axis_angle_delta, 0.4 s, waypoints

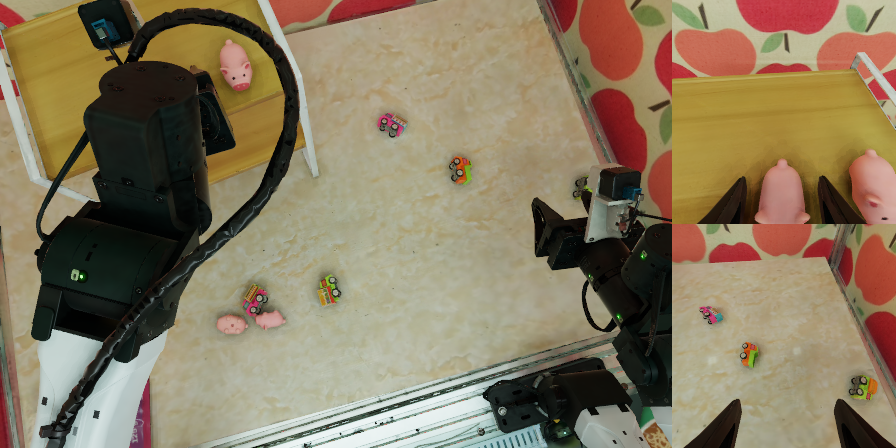R 281 -346 182, 81 -13 -57, -15 -99 1, 70. L 494 100 361, 87 1 -49, 2 -100 1, 52. Camera 235 -2 769, 18 -5 -98, -27 -96 0

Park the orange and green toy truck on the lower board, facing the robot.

right position: 0.9 0.5 -1.9; rotation: 0.70 0.41 -0.59 19.2; gripper: 7.0
left position: -1.8 0.0 1.2; rotation: 0.44 0.90 0.04 1.5; gripper: 5.3
